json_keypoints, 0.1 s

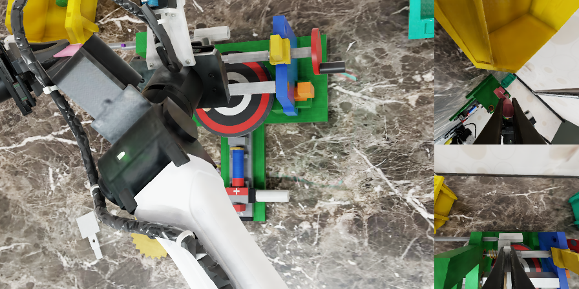R 457 24 134, 67 3 -74, 4 -100 0, 10. L 471 242 106, 50 -72 -47, 70 2 71, 15. Camera 299 -189 692, 7 32 -95, 3 -95 -32
{"right": {"points": [376.9, 20.9, 223.9, 456.3, 39.3, 134.5, 457.5, 9.6, 134.4]}, "left": {"points": [410.0, 328.7, 162.5, 482.7, 242.3, 118.5, 458.5, 241.5, 93.7]}}

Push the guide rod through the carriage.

{"right": {"points": [375.0, 22.0, 227.1, 455.4, 35.7, 138.6, 456.2, 15.7, 138.5]}, "left": {"points": [409.6, 324.2, 162.4, 477.5, 237.2, 114.1, 463.6, 236.6, 99.7]}}
